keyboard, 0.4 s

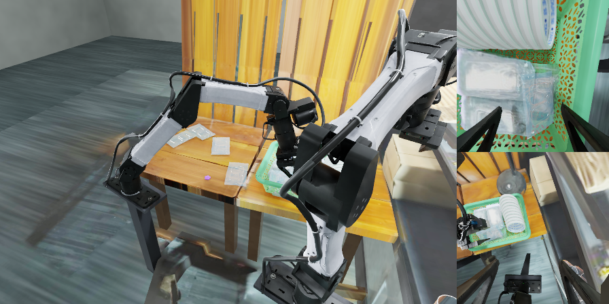R 370 329 510, 29 87 40, 80 0 -60, 92. L 210 556 694, 32 94 -12, -29 -2 -96, 87. Camera 641, 0 58 82, 100 0 0

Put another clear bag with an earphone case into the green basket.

L> a56 r6 w36 k1 q30 z4
